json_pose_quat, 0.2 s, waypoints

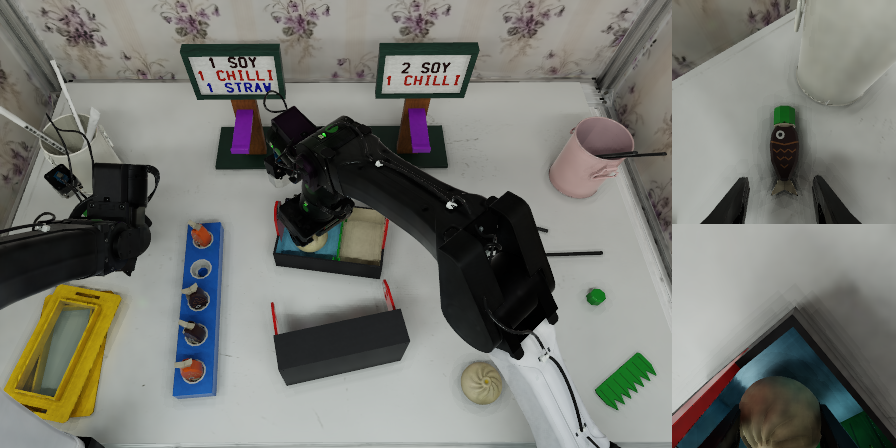R 379 37 36, 6 19 -98, 65 -75 -10, 48. L 386 382 45, 49 57 -66, 76 -65 0, 45. Camera 8 -9 717, 49 0 -87, 0 -100 0
{"right": {"position": [0.379, 0.037, 0.036], "rotation": [0.078, -0.934, -0.343, -0.059], "gripper": 0.048}, "left": {"position": [0.386, 0.382, 0.045], "rotation": [0.173, -0.827, -0.382, -0.374], "gripper": 0.045}}

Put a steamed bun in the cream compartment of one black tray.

{"right": {"position": [0.377, 0.033, 0.072], "rotation": [0.074, -0.932, -0.350, -0.055], "gripper": 0.045}, "left": {"gripper": 0.044}}
